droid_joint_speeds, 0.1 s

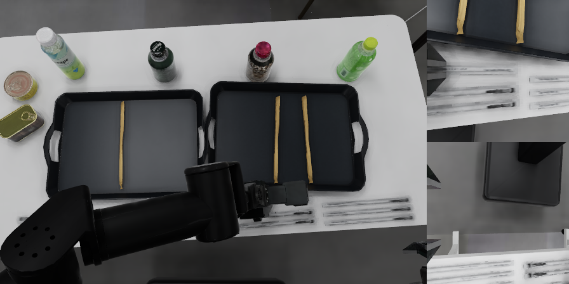R joints -49 -97 92 -110 -10 -3 44, 236 -414 104, -2 31 -95, 100 8 0, 60. L joints -60 8 -96 -77 44 49 -14, 379 -120 21, 4 -41 -91, -100 -7 -1, 8. Camera 300 3 869, 26 1 -96, 0 -100 -1

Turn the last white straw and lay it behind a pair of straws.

[0.00, 0.00, 0.00, 0.00, 0.00, 0.00, 0.00, 0.44, 0.00, 0.00, 0.00, 0.00, 0.00, 0.00, 0.00, 0.95]
